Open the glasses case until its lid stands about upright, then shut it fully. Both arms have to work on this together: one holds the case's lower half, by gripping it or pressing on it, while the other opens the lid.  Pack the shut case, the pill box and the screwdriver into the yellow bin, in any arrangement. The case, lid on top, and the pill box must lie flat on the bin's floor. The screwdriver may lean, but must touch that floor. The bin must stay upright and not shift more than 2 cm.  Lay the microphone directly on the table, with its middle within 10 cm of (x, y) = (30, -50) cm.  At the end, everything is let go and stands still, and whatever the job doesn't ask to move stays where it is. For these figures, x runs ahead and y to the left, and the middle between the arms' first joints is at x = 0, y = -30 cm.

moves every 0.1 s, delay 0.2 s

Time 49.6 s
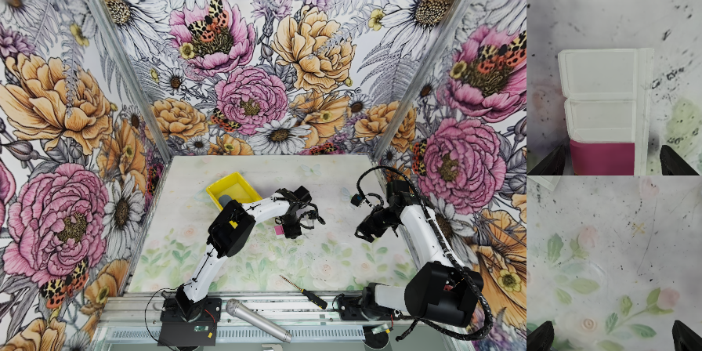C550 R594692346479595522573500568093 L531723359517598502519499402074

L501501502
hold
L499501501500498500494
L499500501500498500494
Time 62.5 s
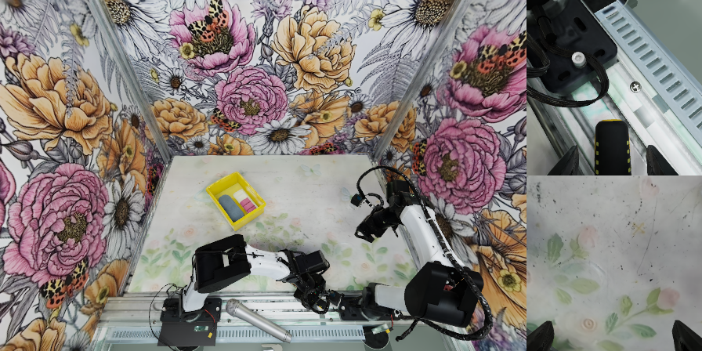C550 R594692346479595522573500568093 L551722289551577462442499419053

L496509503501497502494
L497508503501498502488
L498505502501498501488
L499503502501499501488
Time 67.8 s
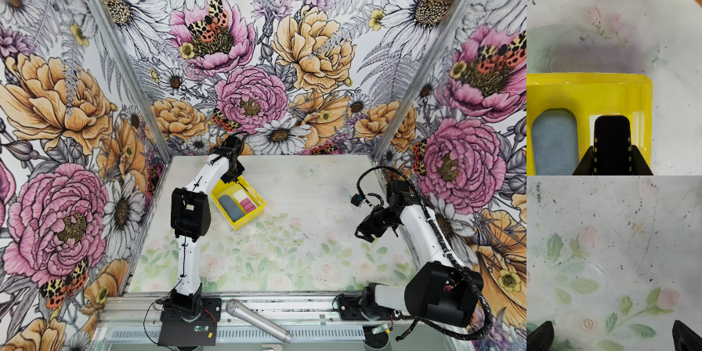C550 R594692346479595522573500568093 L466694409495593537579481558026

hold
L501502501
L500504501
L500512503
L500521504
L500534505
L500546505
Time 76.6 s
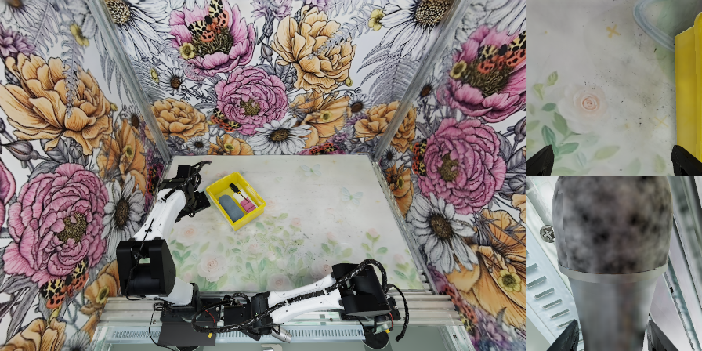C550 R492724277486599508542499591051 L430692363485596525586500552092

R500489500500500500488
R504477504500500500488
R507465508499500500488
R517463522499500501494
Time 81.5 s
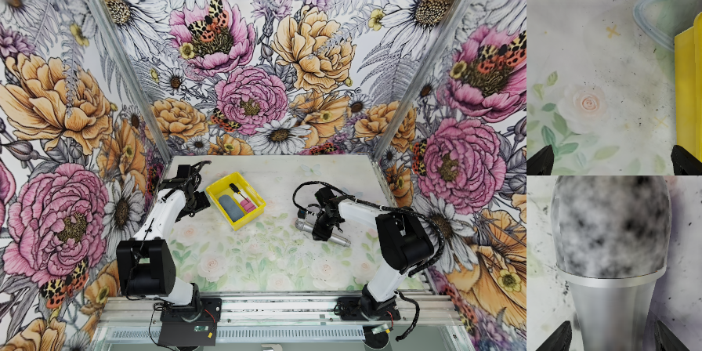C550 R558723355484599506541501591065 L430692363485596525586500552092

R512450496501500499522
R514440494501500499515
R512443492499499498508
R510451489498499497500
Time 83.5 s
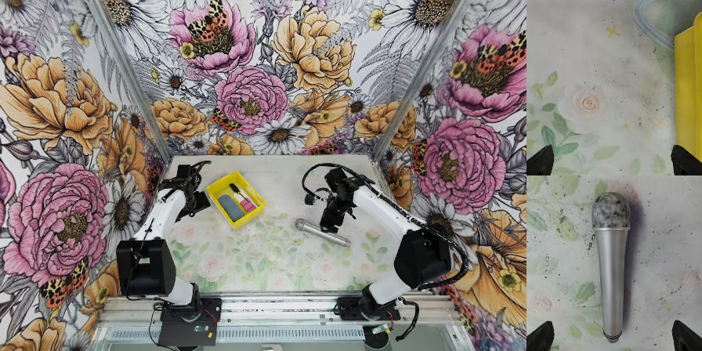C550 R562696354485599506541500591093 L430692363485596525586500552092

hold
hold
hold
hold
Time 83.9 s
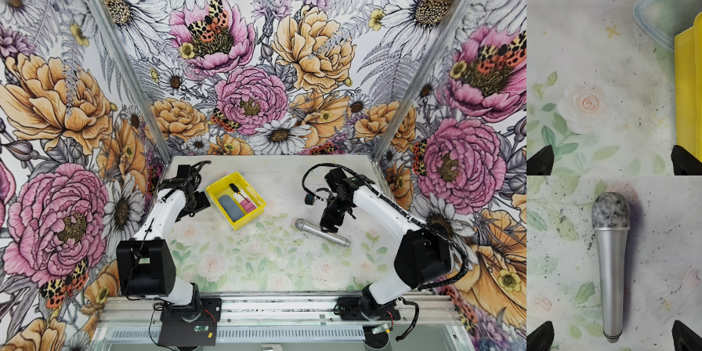C550 R562696354485599506541500591093 L430692363485596525586500552092

hold
hold
hold
hold
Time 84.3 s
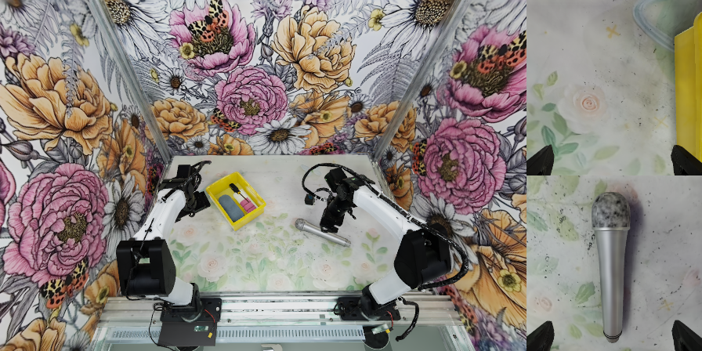C550 R562696354485599507541500591093 L430692363485596525586500552092

hold
hold
hold
hold
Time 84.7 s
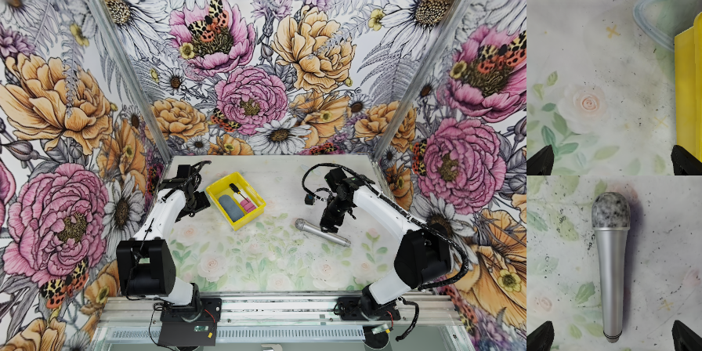C550 R562696354485599507541500591093 L430692363485596525586500552092

done
